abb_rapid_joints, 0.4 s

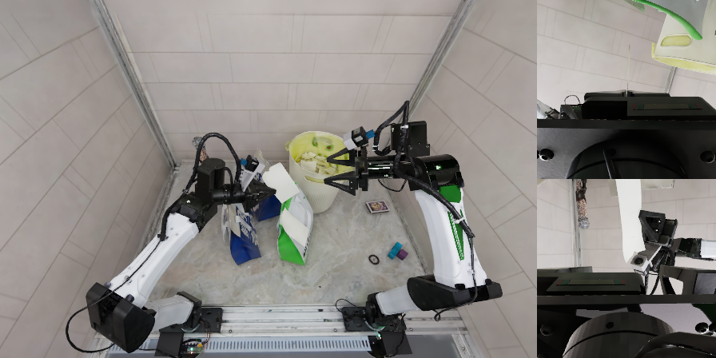R joints 8 84 116 -71 -62 -35, 267 -113 476, 23 92 -32, -97 24 2, 77. L joints -24 71 70 -17 49 1, 272 39 378, 24 -95 -22, 93 28 -23, 0. Camera -131 56 899, 65 -1 -76, -1 -100 1
T_ROB_R: MoveAbsJ [7.9,84.0,115.5,-71.2,-61.8,-35.3], vmax, fine, tool0;
T_ROB_R: g_MoveTo 76.7;
T_ROB_L: MoveAbsJ [-24.2,71.5,69.7,-17.0,49.0,0.7], vmax, fine, tool0;
T_ROB_L: g_MoveTo 0.1;

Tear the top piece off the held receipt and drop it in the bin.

T_ROB_R: g_MoveTo 75.4;
T_ROB_L: MoveAbsJ [-26.2,90.7,89.9,-27.7,72.1,24.0], vmax, fine, tool0;
T_ROB_L: g_MoveTo 0.0;
